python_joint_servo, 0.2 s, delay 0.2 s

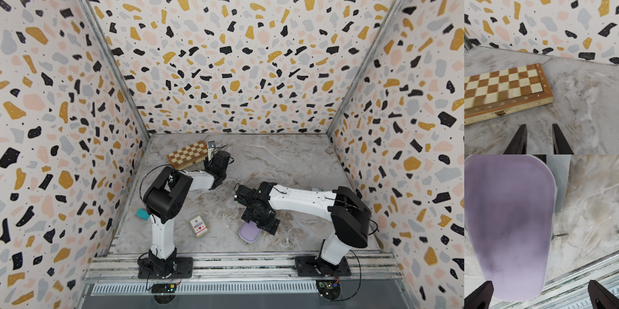R joints 58 98 66 -63 -2 89, 139 -66 71, -7 -6 -100, -49 -87 8, 94. L joints -32 113 61 21 -44 -21, 477 151 117, 89 28 -37, 30 -96 0, 25. Camera -145 62 870, 64 -2 -77, -1 -100 1
right.servo_j([1.020, 1.708, 1.150, -1.099, -0.030, 1.553])
right.gripper.move(0.094)
left.servo_j([-0.552, 1.967, 1.062, 0.358, -0.766, -0.368])
left.gripper.move(0.025)

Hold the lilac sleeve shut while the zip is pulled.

right.servo_j([1.051, 1.729, 1.210, -1.060, -0.012, 1.632])
